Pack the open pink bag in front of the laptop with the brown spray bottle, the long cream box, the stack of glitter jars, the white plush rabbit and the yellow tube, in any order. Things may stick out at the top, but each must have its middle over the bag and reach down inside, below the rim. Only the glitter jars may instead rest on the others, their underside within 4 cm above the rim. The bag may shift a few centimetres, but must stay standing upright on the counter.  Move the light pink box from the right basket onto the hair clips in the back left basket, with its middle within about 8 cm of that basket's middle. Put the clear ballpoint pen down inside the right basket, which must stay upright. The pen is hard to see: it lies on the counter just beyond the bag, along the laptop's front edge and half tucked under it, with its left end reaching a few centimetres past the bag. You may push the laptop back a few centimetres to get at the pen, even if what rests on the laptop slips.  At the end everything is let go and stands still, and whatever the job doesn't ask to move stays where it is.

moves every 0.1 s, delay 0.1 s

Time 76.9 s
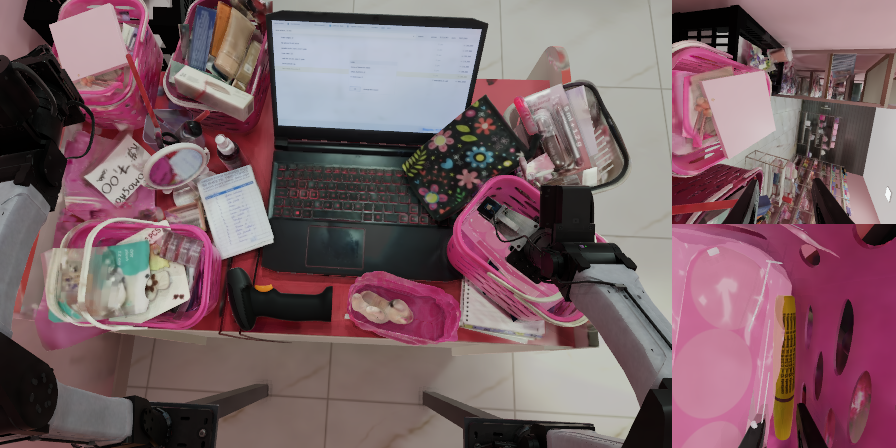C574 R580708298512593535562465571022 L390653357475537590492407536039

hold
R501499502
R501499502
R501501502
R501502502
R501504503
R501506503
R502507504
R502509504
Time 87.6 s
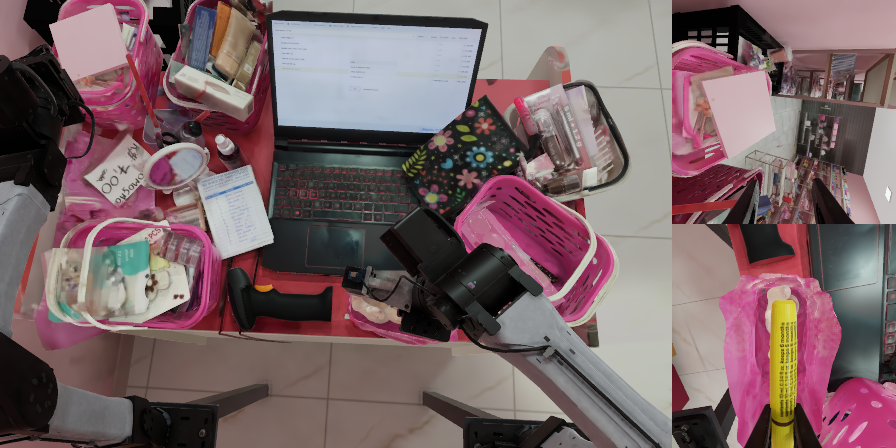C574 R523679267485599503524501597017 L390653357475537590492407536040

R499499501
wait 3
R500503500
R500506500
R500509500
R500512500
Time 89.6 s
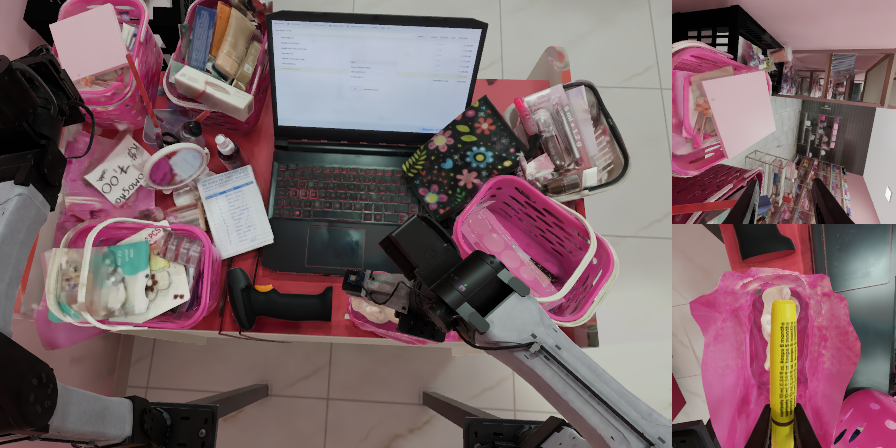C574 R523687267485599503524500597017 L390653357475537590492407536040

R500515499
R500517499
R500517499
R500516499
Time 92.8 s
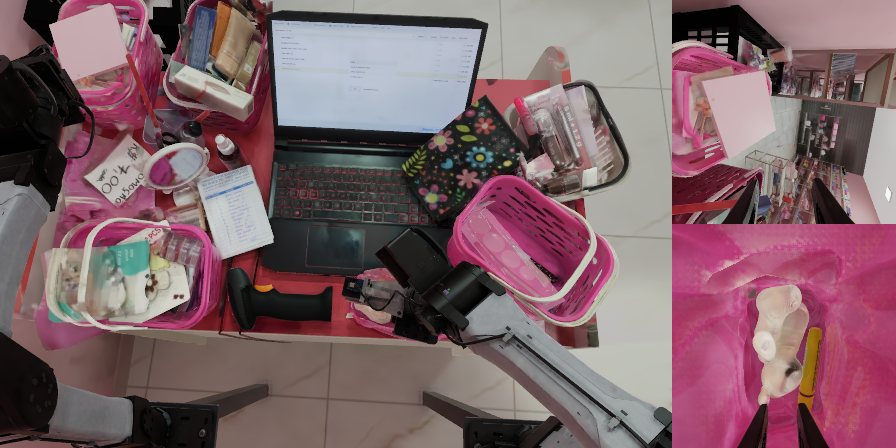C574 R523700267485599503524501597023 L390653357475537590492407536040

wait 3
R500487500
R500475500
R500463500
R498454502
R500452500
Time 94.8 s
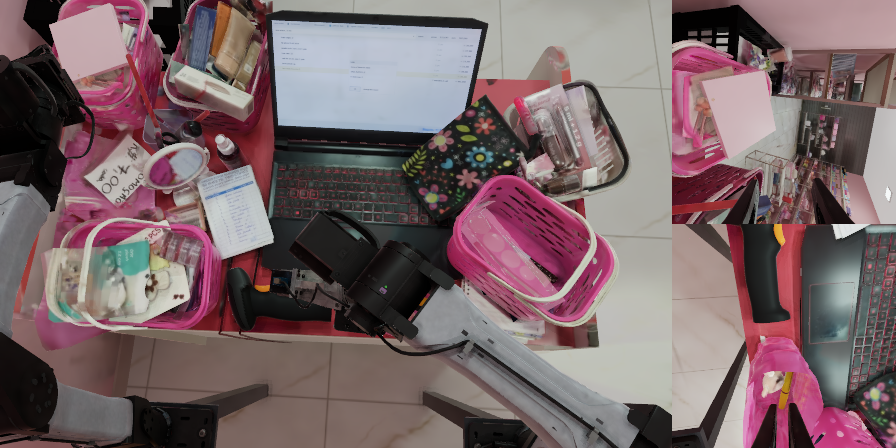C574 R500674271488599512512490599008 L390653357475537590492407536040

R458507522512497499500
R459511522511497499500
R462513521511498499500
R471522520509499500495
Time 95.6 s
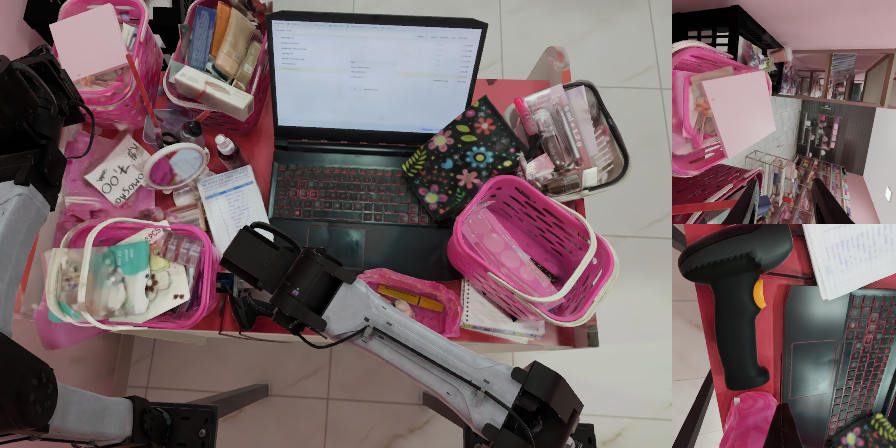C574 R482687278490597524505477597000 L390653357475537590492407536040

R494537512504500501505
R494534513503500501500
R493529513504500502500
R494525513504500502500
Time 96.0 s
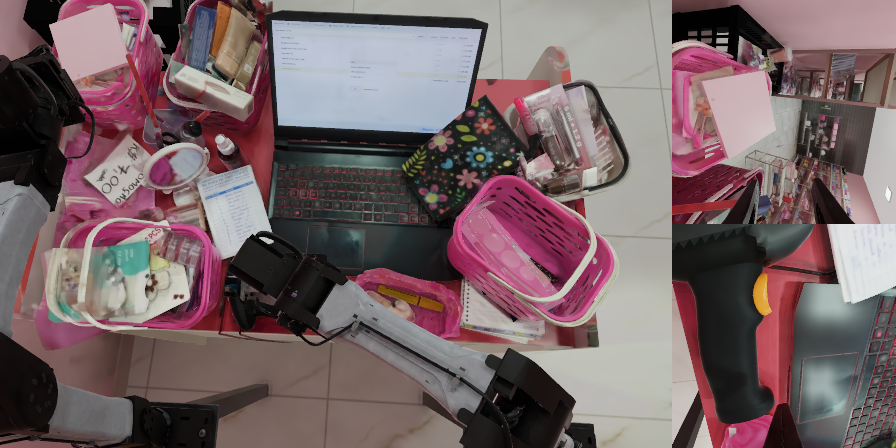C574 R482699278491597524505476597000 L391653357475537590492407536040

R495522511503499501500
R496519511503499501500
R497516510
R499515509
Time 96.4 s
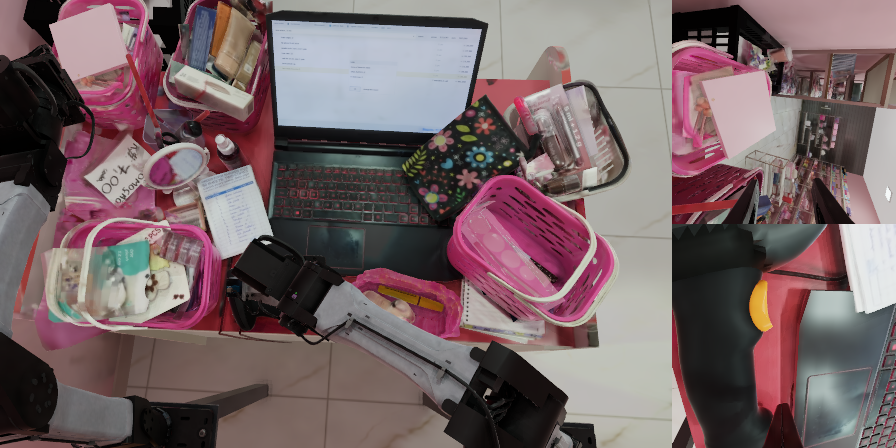C574 R481704279489596525505475597000 L391653357475537590492407536040

R499514509
R499514509
R501515509
R501514509
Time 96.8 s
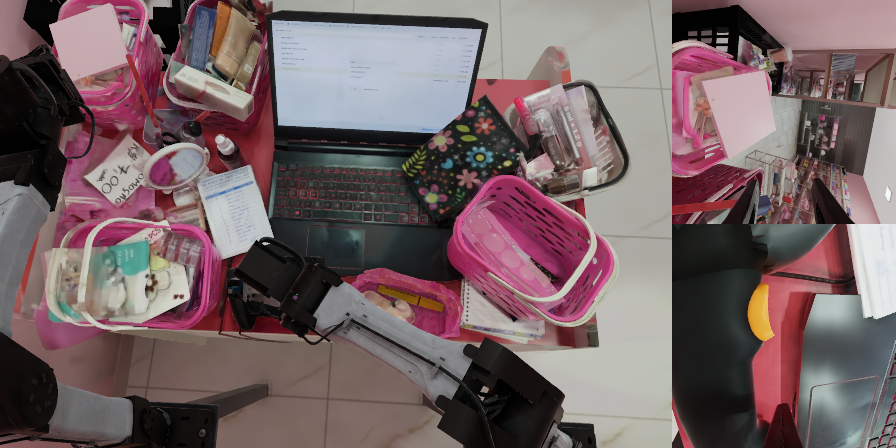C574 R480707279488596526505475597000 L391653357475537590492407536040

R502511508
R501507508
R502506507
R502505508
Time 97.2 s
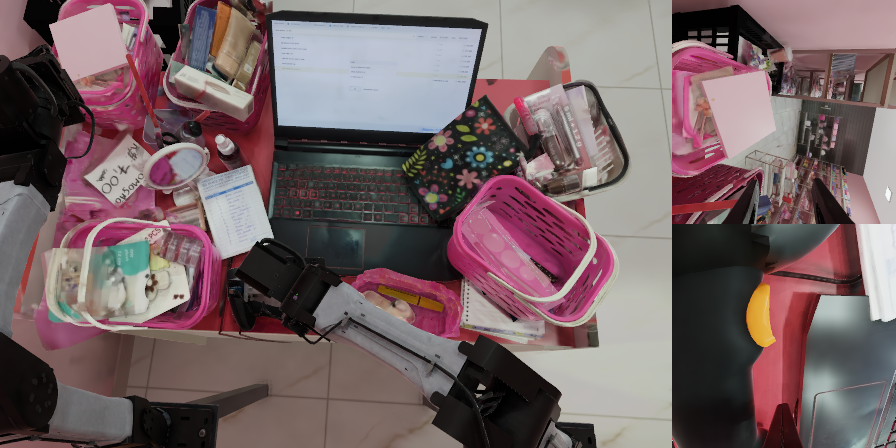C574 R480709280488596526505475597000 L391653357475537590492407536040

R502505507
R502505506
R502503504
R500501503
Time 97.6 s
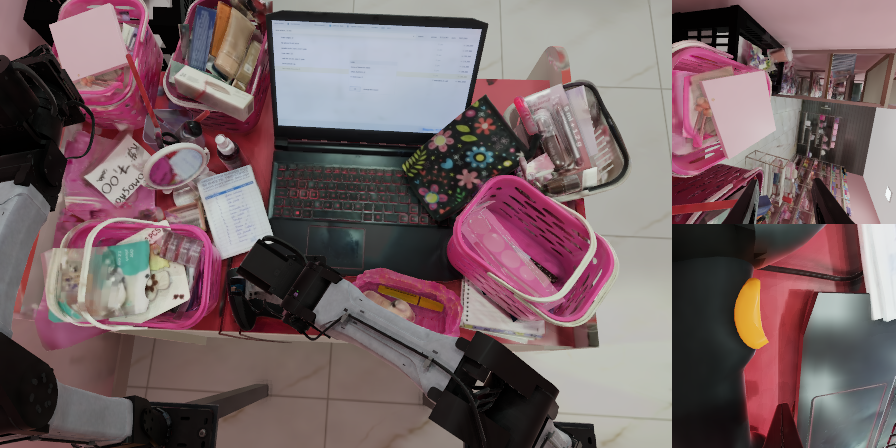C574 R480710281489596526505474597000 L391653357475537590492407536040

R500499502
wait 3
R500502500500501500490
R499505500
R500508500
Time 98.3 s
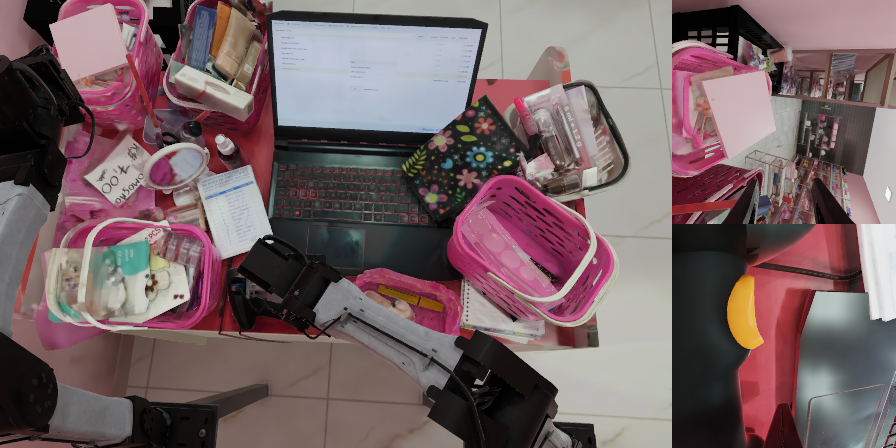C574 R480711282489596527504473596000 L391653357475537590492407536040

R500508499
R500509499
R501510499
R501511498
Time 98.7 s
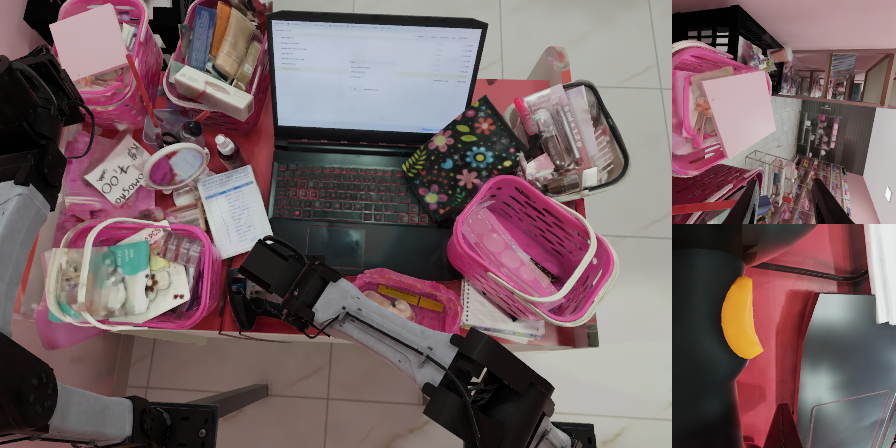C574 R480712282489596527504473596000 L391653357475537590492407536040

R501510498
R501510498
R500510499
R501511499
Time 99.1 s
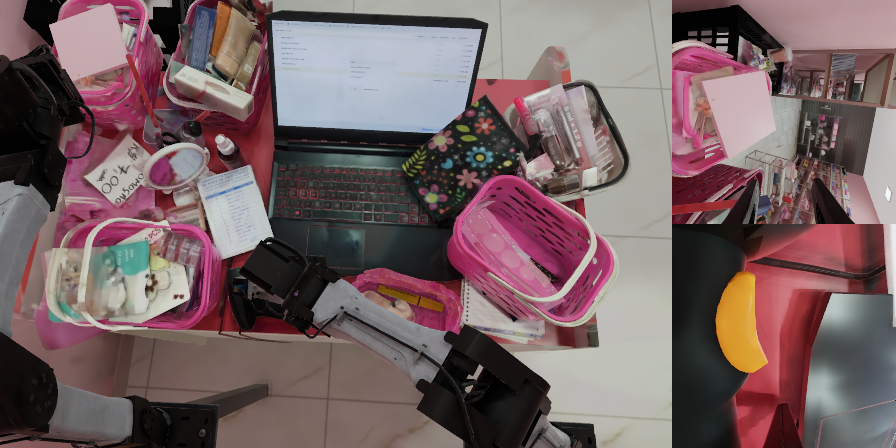C574 R480715282489596527504473596000 L391653357475537590492407536040

R501509498
R501506498
R501506498
R502507497
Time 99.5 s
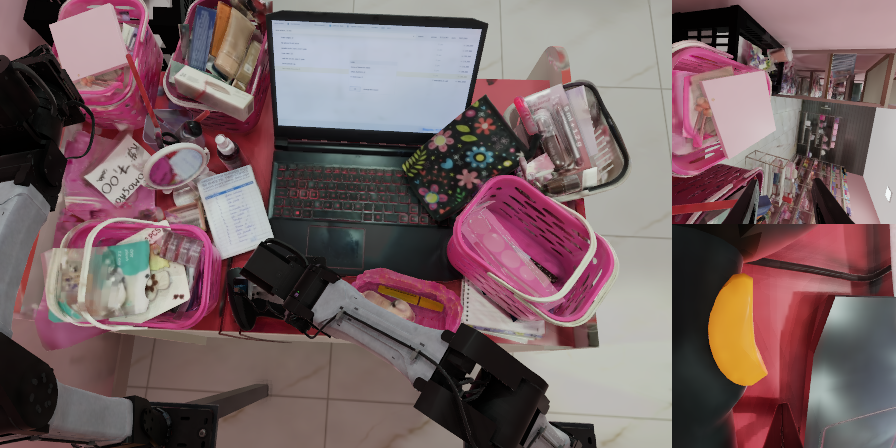C574 R480716282488595528504473596000 L391653357475537590492407536040

R500500500500500500500
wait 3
R500501508502500500500
R501502516505500499500
R501503523507500499500
R502504528508500498500
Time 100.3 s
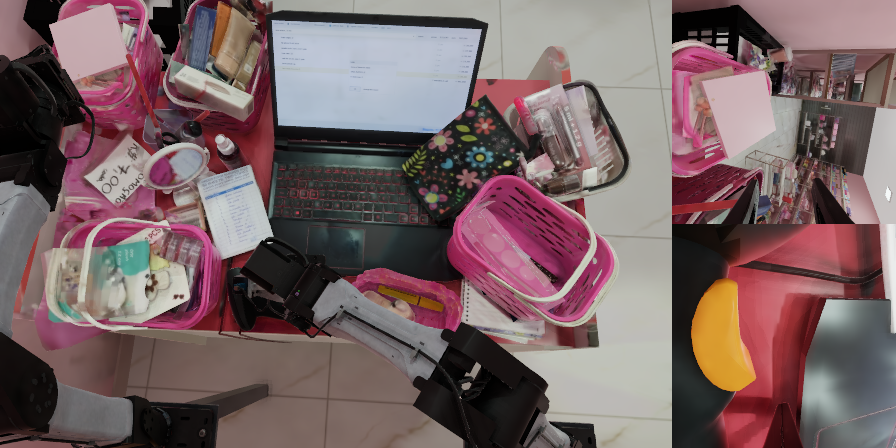C574 R480716284488595530505471595000 L391653357475537590492407536040

R500500500500500500500
hold
hold
hold
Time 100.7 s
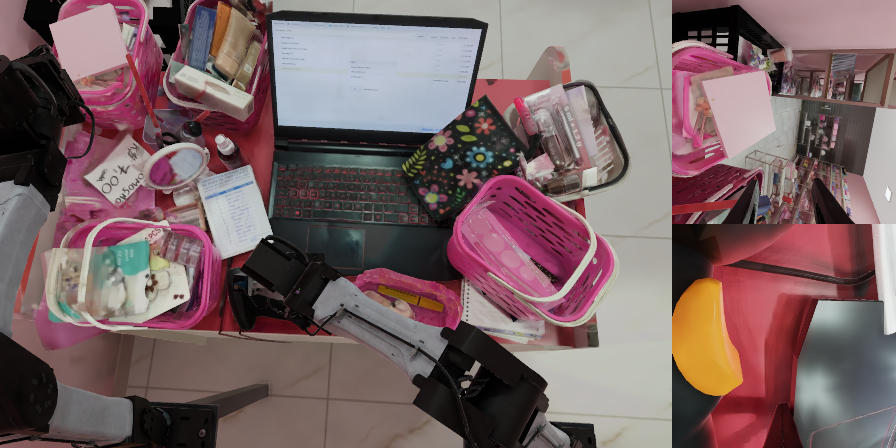C574 R480716284488595530504470595000 L391653357475537590492407536040

R501501507502501500526
R501502512503501499526
R502504517505501499509
R506507525507503498492
R507508529508503497487
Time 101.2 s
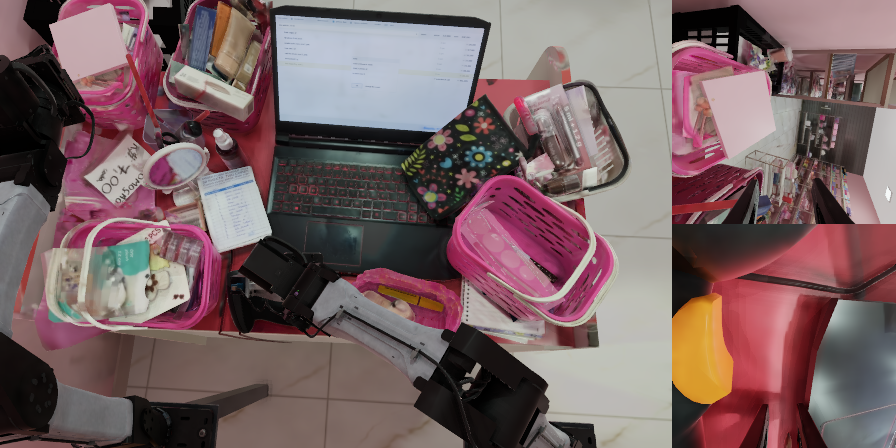C574 R478715284486594530503470595021 L391653357475537590492407536040

R507508531509503497492
R508507532509503497495
R508507532509504497500
R508506532509504497500
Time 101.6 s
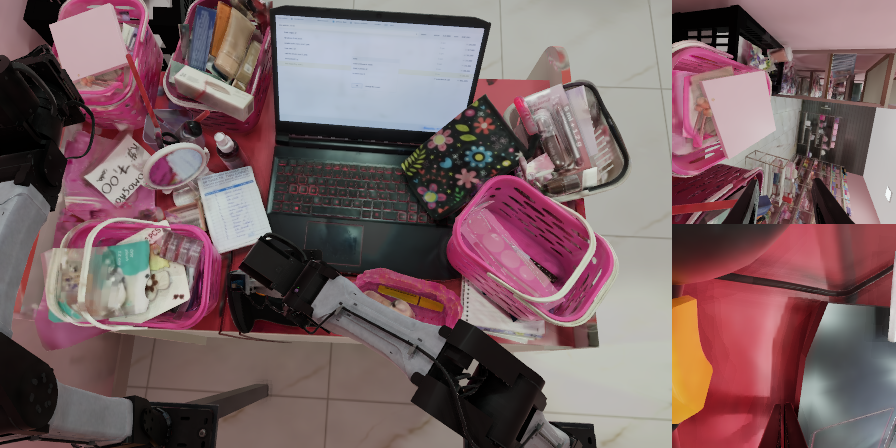C574 R478716286486594532502468595003 L391653357475537590492407536040

R509506532508505498506
R509505533508505498508
R509505534508505498508
R509505534508505498509
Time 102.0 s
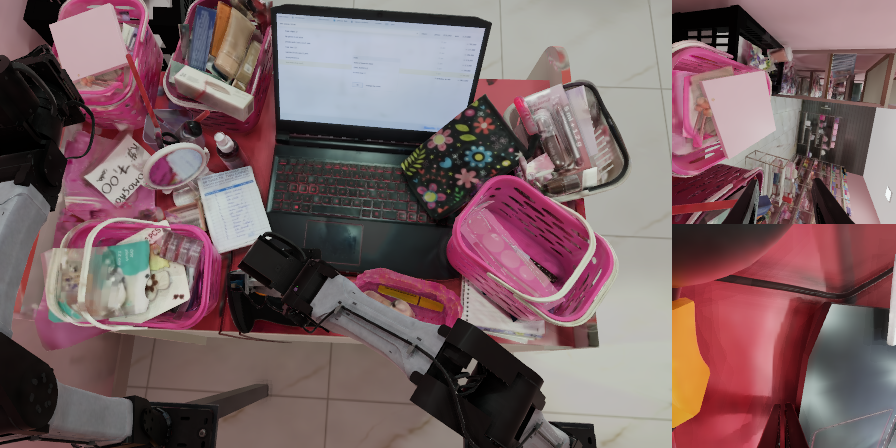C574 R478716287486594532501468595006 L391653357475537590492407536040

R510505534508506498507
R510505535508506498510
R511505535508506498507
R512505536508507498509
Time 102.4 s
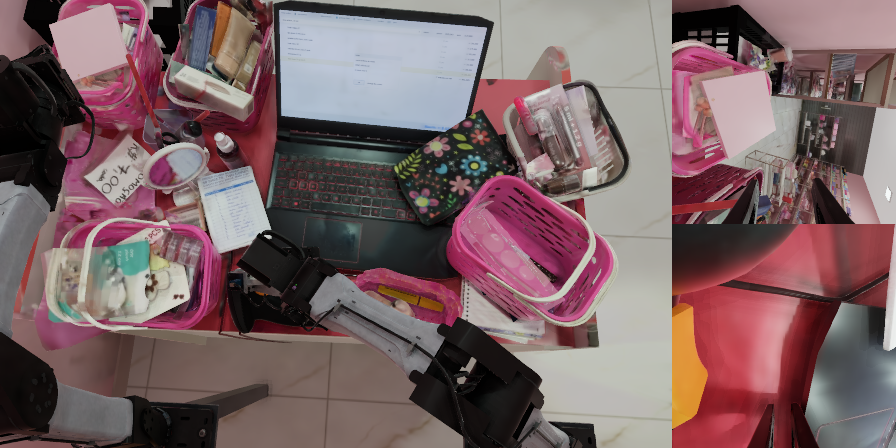C574 R477716287486594532500468595015 L391653357475537590492407536040

R512505536508507498507
R512505537508507498509
R513505537509507498507
R513505538509507498509
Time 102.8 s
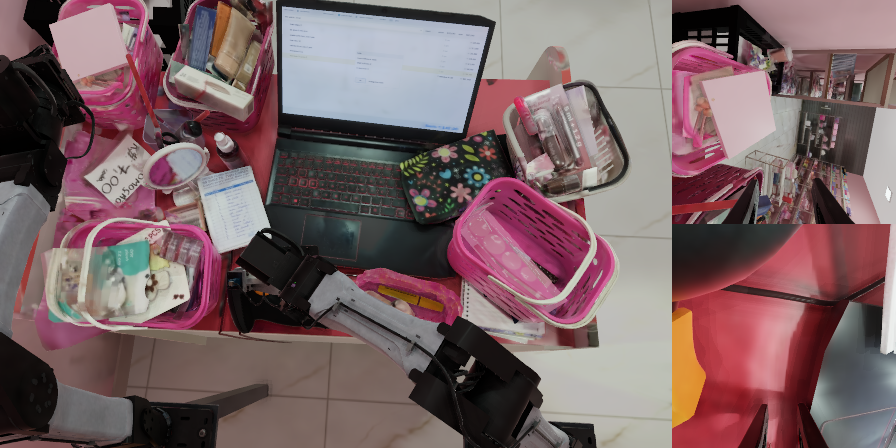C574 R477715287486594531499468595023 L391653357475537590492407536040

R514505539509508498507
R514505539509508498509
R515505540509508498507
R515506540509508498505
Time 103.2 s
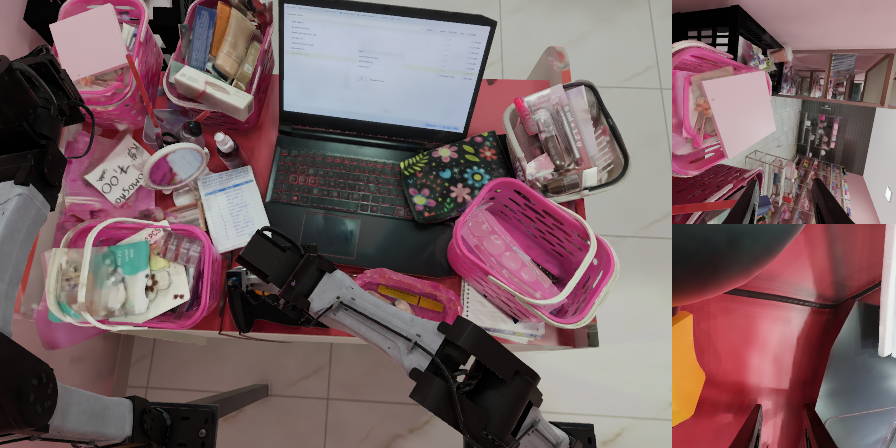C574 R476715287485594531499469595032 L391653357475537590492407536040

R516506539510508497500
R516506539510508497500
R516506540510509497500
R516506540510509497500
R516506540510508497500
R516506539510508497500
R516506540510509497500
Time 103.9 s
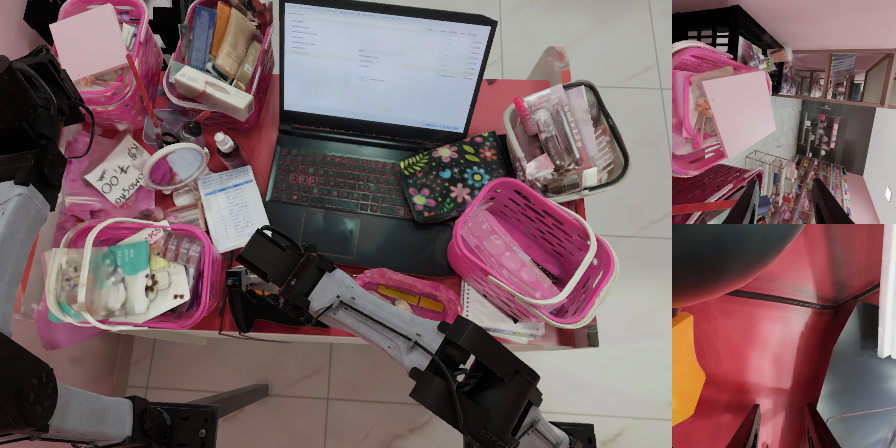C574 R476715287485594530498469595033 L391653357475537590492407536040

R514501536510509497500
R513496533510508497500
R511492528510509497500
R510488522510508497500
R507486514510508497485
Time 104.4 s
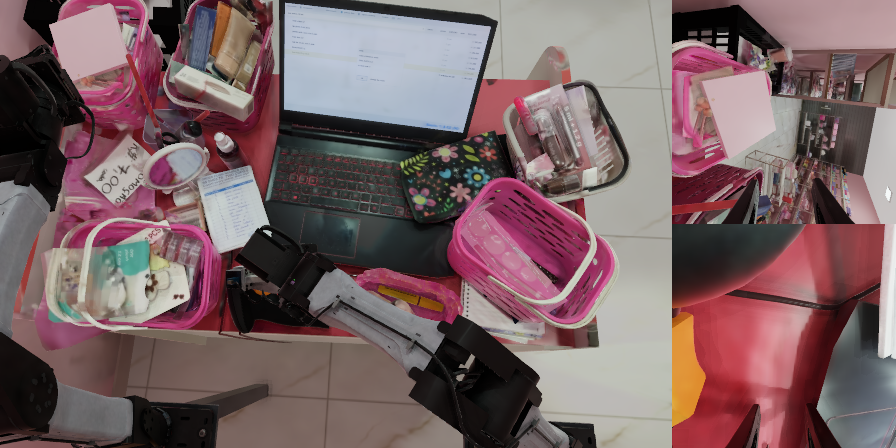C574 R476715287485594530498469595033 L391653357475537590492407536040

R505485506510508497485
R510485501503508496488
R514486495494507495500
R521486493486506493500
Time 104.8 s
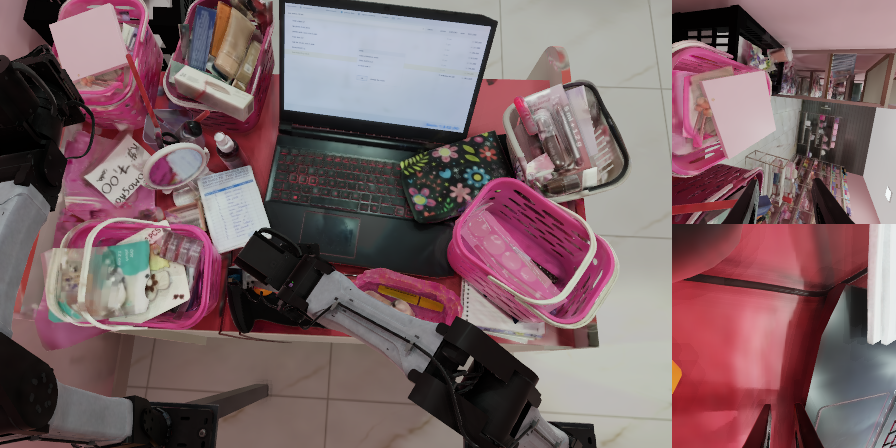C574 R479714289491593534502466594017 L391653357475537590492407536040

R520485492481505493500
R517490492484504495500
R519496487482504493500
R518498483482503493500
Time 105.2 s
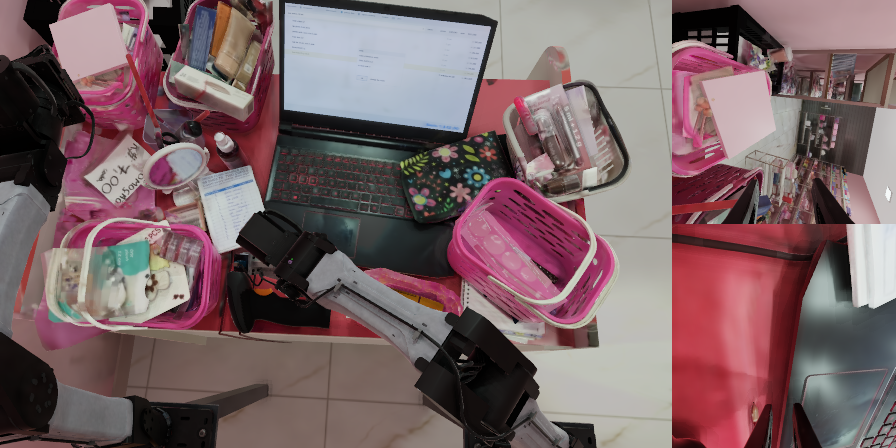C574 R484711290498597524505476597017 L391653357475537590492407536040

R515496485483502494500
R513494487486502496500
R512495488488502496500
R509497489489501497500
